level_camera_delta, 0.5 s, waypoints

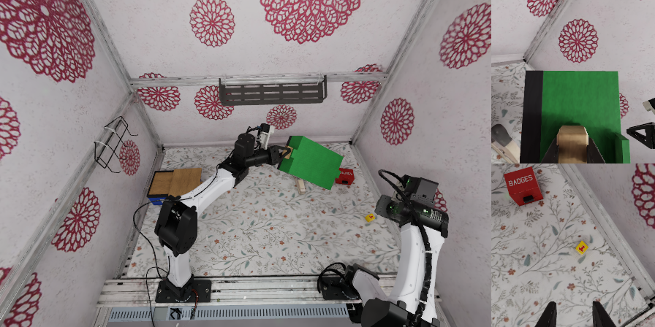R 472 658 328, 28 82 50, 87 1 -50, 31. L 137 571 530, 92 13 37, 36 -63 -69, 22. Camera 888, -2 77 64, 100 3 0

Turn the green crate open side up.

R500500500500500500499 L521509448570525523478
